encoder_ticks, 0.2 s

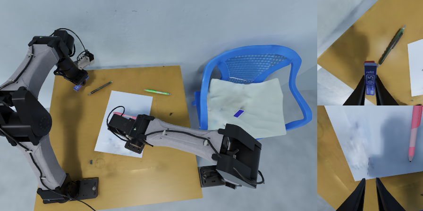R joints 64 111 81 -50 -1 0, 168 47 51, 4 14 -99, 90 -44 -3, 25. L joints -3 129 114 -72 1 32, 450 285 73, 4 -1 -100, -58 -82 -2, 20. Camera 59 -4 729, 36 -8 -93, -9 -99 5
2774,3316,2966,1478,2038,2045,25,2012,3520,3350,1229,2061,2410,20

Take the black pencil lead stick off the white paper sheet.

2809,3324,2944,1533,2073,2156,25,2033,3591,3390,1223,2056,2554,8
